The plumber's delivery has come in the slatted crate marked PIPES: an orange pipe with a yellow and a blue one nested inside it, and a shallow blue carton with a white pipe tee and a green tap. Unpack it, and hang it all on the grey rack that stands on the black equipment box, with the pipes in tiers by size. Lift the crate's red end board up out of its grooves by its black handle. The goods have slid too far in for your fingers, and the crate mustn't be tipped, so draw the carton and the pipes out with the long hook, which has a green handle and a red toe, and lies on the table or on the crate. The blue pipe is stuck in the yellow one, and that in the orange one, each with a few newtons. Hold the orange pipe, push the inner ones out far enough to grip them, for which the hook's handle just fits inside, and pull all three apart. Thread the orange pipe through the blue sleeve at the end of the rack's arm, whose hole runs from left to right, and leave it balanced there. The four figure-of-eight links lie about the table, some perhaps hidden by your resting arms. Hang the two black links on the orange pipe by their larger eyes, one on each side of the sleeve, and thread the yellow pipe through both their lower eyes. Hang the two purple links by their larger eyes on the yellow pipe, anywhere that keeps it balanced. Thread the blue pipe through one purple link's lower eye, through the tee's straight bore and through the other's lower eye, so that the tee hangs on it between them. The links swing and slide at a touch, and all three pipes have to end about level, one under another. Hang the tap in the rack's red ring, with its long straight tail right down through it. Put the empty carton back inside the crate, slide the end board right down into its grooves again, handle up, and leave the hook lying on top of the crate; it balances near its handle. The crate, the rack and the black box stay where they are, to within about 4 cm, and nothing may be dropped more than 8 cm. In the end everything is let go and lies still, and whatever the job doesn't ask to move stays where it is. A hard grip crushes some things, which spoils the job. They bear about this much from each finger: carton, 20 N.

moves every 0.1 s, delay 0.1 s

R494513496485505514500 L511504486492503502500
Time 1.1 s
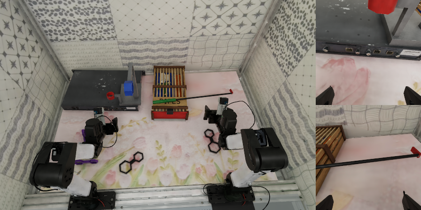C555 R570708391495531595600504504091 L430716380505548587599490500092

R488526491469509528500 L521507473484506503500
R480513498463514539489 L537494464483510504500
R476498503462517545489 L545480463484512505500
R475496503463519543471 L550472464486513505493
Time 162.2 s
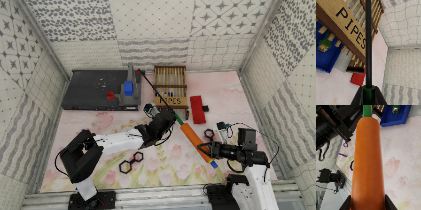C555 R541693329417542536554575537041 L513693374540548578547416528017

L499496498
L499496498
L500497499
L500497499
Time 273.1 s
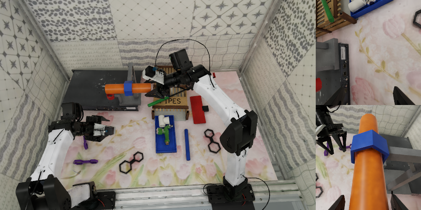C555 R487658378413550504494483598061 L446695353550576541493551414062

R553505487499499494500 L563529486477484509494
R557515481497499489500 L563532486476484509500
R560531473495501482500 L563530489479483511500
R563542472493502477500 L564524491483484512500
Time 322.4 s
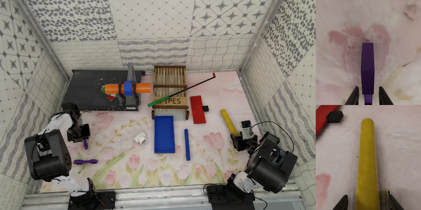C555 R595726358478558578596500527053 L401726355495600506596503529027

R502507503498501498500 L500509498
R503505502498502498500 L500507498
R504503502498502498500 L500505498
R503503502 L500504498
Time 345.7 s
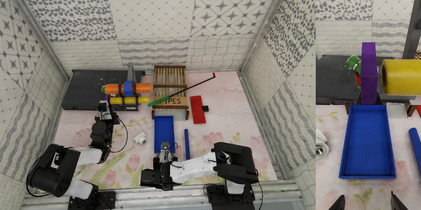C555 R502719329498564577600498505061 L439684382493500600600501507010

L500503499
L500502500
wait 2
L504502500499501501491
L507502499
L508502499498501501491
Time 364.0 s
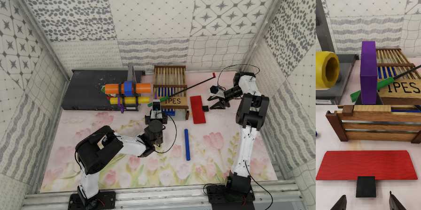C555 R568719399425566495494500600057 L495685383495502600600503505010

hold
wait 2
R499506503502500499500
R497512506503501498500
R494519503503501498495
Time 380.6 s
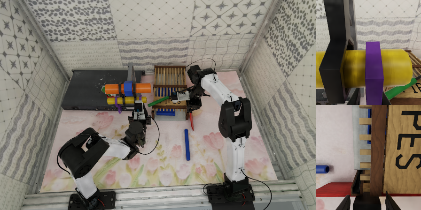C555 R536710388479598498498502600047 L477686383497500600600502503023

hold
hold
L499499494501499499500
L497498487501498499500
L494499477501497499500
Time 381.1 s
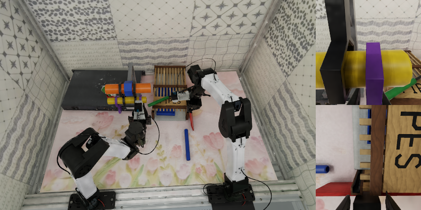C555 R536710388479598498498502600047 L477685382497500600600501503023

L493500468
R500501501 L489500461500499500500
R500501502501500500500 L485500458500500501500
L486501469
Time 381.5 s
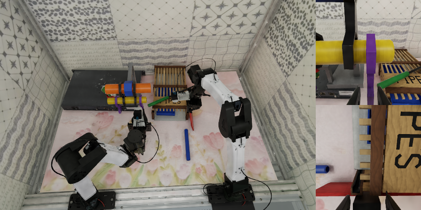C555 R536710388479598498498502600047 L476686370498500600600501502023

R501503501 L477501481
R503505500 L471502491500499501500
R504507499500500501500 L467504493
R504507497 L472502496499500502500
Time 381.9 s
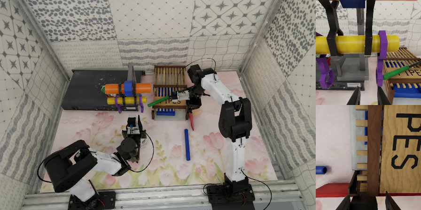C555 R536710389479598500498500600047 L468685365497499600600500503023

R505507496 L481502497
R506505497 L486504497499502502500
R506505496 L488508497498502503500
R506505497 L490511498497501504500
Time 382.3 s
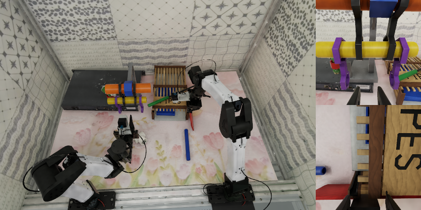C555 R537712389478598499498500600047 L462683364496498600600499504023

R505505496 L491509498497501503500
R505505497500500501500 L491508498497501503500
R505504496 L491509498497501503500
R505504497 L491510498497501503500
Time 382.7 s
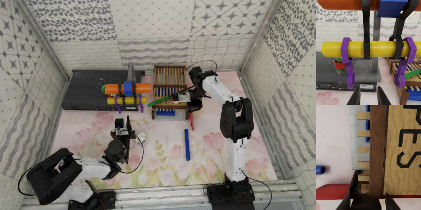C555 R537713388478598500499500600047 L459683363496497600600499504023

R504503497 L495511498497501503500
R503504497 L497511499497501503500
R503503496 L499510499497502503500
R503503496 L499509499497501503500
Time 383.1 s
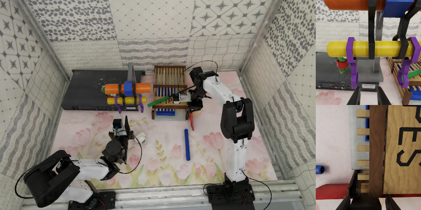C555 R538713388477597500499499600047 L458683363496497600600499504023

R503503497 L499510499497501503500
R502502499 L499509499497501503500
R501501499 L499509499497501502500
L499506500
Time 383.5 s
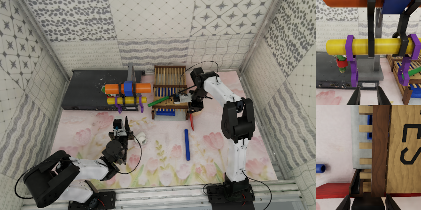C555 R538713388477597500498500600047 L458684363496499600600501504023

L500503500
hold
hold
hold
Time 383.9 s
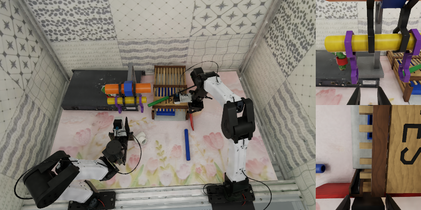C555 R538713388477597500498500600047 L458685363497500600600501503023

R500501499499501500460
R500501499499501500460
R500501497498500499467
R499501495498500499467
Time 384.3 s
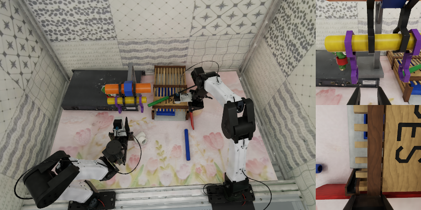C555 R539713389477597501499499600034 L458685363497500600600501503023

R499501497498500499467
R500501497
R501501498
R501501498
R501501498
R501500498
R501500498
R501501498
R500502499
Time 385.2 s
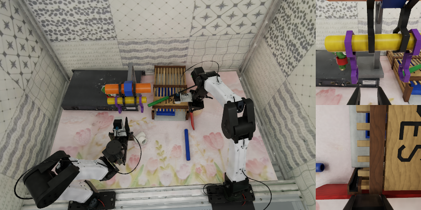C555 R539713387478597499499501600034 L458685363497500600600501503023

R499502506
R498502507503500501490
R498502508503500501490
R498502507503500501490
R499502507
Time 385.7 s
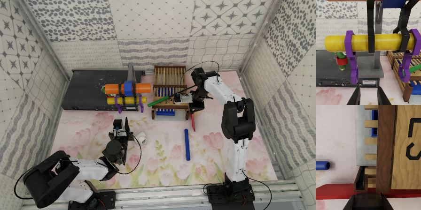C555 R539713386478598497499503600034 L458685363497500600600501503023

R499501506
R499501503
hold
hold
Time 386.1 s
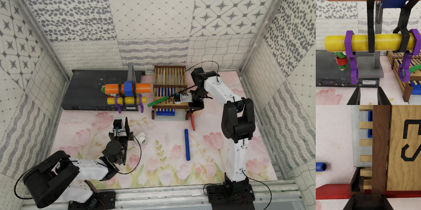C555 R539713388478597499499501600034 L458685363497500600600501503023

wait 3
R503493496499500500490
R507486492497499500490
R509473492497502501490
R511461493498505503490
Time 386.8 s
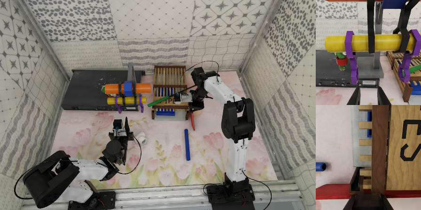C555 R539712388478598499499501600034 L458685363497500600600501503023

R513449488500518509490
R514442479501530514490
R509438473504543516490
R502439473506551517490
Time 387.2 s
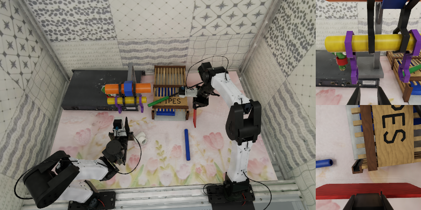C555 R543701386472596504517501598034 L458685363497500600600501503023

R486452482508557515490
R476465491508561513490
R464477496508561510490
R463482499508562507490
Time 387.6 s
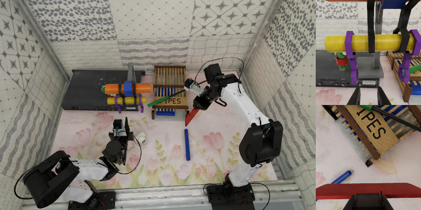C555 R537688378469591527568501573034 L458685363497500600600501503023

R467485505508560504490 L502500500500501501500
R472486510509559503490 L504500500500503500500
R473489521508553501490 L498502509500503501500
R472492531508548500490 L492504519499504501500
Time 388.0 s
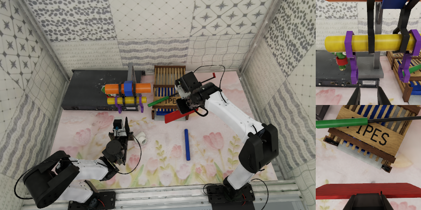C555 R522687376482590539592502539034 L458685363497500600600501503023

R476498533507537499490 L484506527498502501500
R483503527505528499490 L483506530498501501500
R495504516504518498490 L493503529
R502502511505511497490 L501500529500502500500
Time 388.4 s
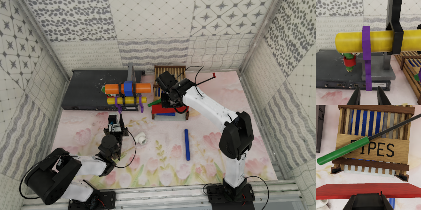C555 R510691386495589545600502507034 L449689371493503600600504507023

R506497505505506497490 L506496519501503499500
R505494504505504497490 L507494511501503498500
R505494504505503497490 L505492505502503498500
R504494503504502497490 L503492505502502498500
